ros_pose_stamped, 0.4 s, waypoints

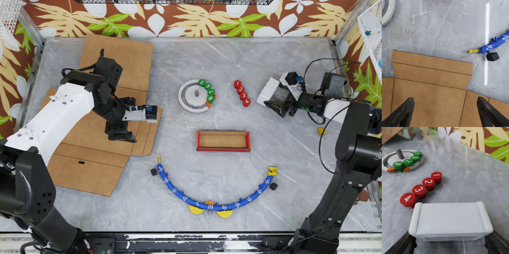R 491 -293 33, 52 74 -42, 82 -57 1, 85. L 330 160 111, -1 -34 -94, -100 3 0, 75. Camera -4 -2 854, 41 -1 -91, -1 -100 0
right_pose: {position: {x: 0.4905, y: -0.2931, z: 0.0335}, orientation: {x: -0.744, y: -0.397, z: -0.479, w: 0.245}}
right_gripper: {position: 0.0850}
left_pose: {position: {x: 0.3303, y: 0.1596, z: 0.1109}, orientation: {x: 0.684, y: -0.708, z: 0.122, w: 0.123}}
left_gripper: {position: 0.0745}

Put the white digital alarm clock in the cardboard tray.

right_pose: {position: {x: 0.4906, y: -0.2929, z: 0.0541}, orientation: {x: -0.744, y: -0.397, z: -0.479, w: 0.245}}
right_gripper: {position: 0.0599}
left_pose: {position: {x: 0.3297, y: 0.1602, z: 0.1088}, orientation: {x: 0.686, y: -0.707, z: 0.119, w: 0.124}}
left_gripper: {position: 0.0751}
